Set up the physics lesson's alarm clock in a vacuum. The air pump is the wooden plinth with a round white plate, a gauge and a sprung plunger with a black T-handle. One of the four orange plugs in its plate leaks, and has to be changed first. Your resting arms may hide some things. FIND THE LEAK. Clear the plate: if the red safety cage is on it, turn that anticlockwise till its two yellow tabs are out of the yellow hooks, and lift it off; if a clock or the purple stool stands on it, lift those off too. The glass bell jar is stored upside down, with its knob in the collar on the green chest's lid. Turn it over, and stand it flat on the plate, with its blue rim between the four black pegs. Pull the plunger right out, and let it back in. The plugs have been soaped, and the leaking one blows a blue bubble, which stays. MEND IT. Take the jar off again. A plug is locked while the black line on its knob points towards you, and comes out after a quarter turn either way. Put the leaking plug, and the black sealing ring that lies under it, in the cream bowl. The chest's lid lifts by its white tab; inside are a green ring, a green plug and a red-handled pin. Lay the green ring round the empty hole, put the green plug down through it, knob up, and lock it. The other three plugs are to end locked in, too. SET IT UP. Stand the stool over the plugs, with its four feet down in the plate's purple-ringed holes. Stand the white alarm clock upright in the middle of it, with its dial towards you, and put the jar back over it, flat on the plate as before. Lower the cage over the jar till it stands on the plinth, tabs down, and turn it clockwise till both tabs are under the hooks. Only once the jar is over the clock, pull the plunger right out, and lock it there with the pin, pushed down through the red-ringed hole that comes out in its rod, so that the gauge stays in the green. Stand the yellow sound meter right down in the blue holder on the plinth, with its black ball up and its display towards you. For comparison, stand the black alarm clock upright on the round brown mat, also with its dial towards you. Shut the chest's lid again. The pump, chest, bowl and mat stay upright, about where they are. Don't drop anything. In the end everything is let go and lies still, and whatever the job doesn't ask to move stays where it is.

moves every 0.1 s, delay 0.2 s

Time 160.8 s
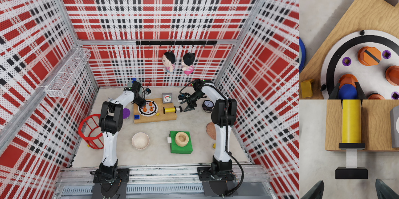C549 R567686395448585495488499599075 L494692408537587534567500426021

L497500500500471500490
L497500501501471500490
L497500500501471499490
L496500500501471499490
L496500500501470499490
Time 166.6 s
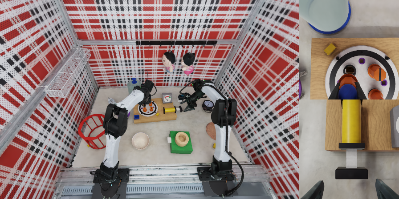C549 R567686395448585495488499599075 L492680405495588547600501508021

L508484462499514500490
L507491465499514501490
L505494464500515500490
L503495455500517500490
L506487467502514498490
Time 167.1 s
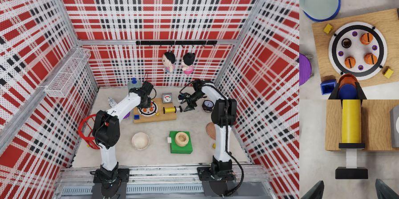C549 R567686395448585495488499599075 L493674388503590544600502490021

L507485471504514497490
L506490469504515498490
L502497458502516499490
L504494468502513498490
L504492471503514497490
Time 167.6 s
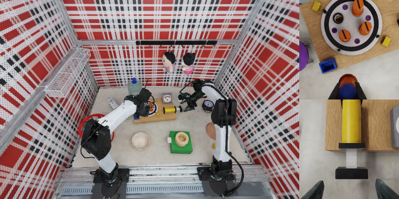C549 R567686395448585495488499599075 L492674372509591540596502473021

L502495469503515497490
L499501459502517498490
L502498468502514498490
L503499470503514498490
L501504469502515498490
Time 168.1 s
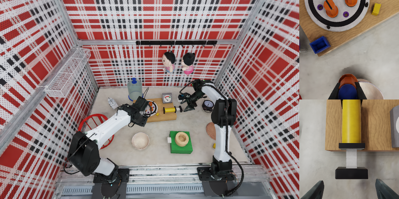C549 R567686395448585495488499599075 L490676357516592537591502458021

L497510460501516498490
L499504471502513497490
L502509476503513497490
L502518477502513498490
L502524476502512498490
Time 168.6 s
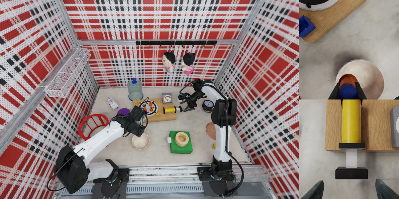C549 R567686395448585495488499599075 L487679344522592534583501444021

L504525486502509497490
L507524498504506496490
L509526505505504495490
L510527507505502496490
L510518508505502496490
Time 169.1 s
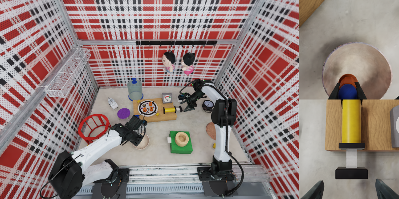C549 R567686395448585495488499599075 L485692335523593529577501436021

L511509509505501495490
L511500509505501495514
L509497508504501496513
L507497505503501497510
L506498503502501498500
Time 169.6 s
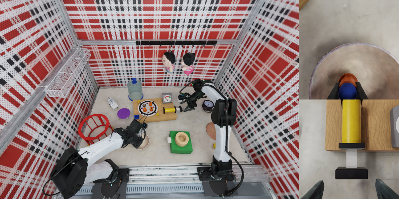C549 R567686395448585495488499599075 L486699336525592530576501435028

L505498502502501498500
L505499502
L504487501
L503476499
L503466499
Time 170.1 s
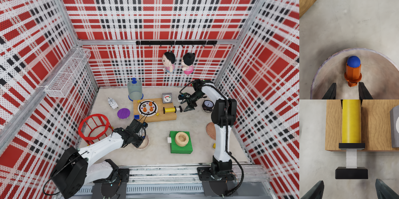C549 R567686395448585495488499599075 L487698337526591532576501435033

L503458501
L501470499
L497485496
L496496493
L497496495
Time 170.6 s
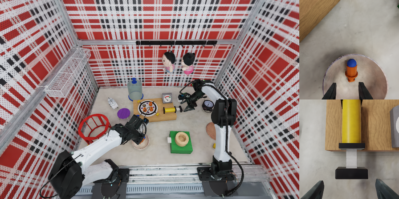C549 R567686395448585495488499599075 L489688338528590534576501434033

L499495497
L500494498
L501494500
L501494501
L501495502
